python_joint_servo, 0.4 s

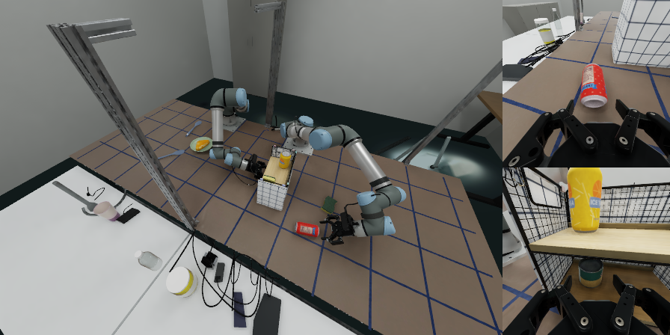R joints 115 -36 84 -157 -22 -72, 498 283 75, -29 90 -34, 95 31 1, 85. L joints -47 -152 -43 -105 46 130, 731 683 54, 21 -76 -62, -96 -27 1, 88. Camera 1221 500 955, -60 -30 -74, -45 89 1
right.servo_j([2.006, -0.622, 1.473, -2.738, -0.386, -1.263])
right.gripper.move(0.085)
left.servo_j([-0.825, -2.658, -0.746, -1.838, 0.805, 2.273])
left.gripper.move(0.088)

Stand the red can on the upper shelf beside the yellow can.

left.servo_j([-0.852, -2.643, -0.817, -1.758, 0.793, 2.251])
